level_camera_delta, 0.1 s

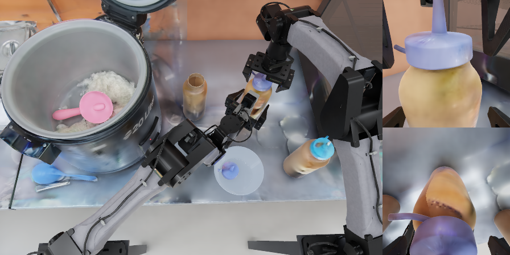R 237 684 446, 0 100 -2, 92 -1 -40, 91. L 222 751 425, 62 2 79, 79 -1 -62, 92. Camera 885, 2 92 40, 100 -2 0

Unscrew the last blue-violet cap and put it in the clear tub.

R500501505502498500501 L502519507497503504499
